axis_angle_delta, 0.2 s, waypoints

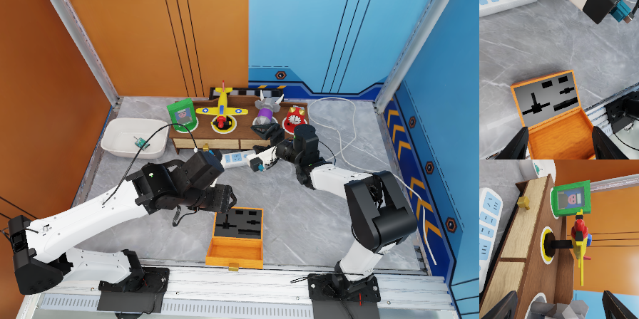R 407 -43 185, 55 80 -22, 25 9 97, 79. L 173 41 223, 30 -43 -85, -27 -90 35, 62. Camera -134 -26 905, 54 4 -84, 4 -100 -2

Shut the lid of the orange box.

right position: -0.8 -2.9 1.5; rotation: -0.27 0.44 -0.85 5.2; gripper: 8.0
left position: -2.5 0.8 -1.1; rotation: 0.76 0.30 0.58 9.8; gripper: 6.2
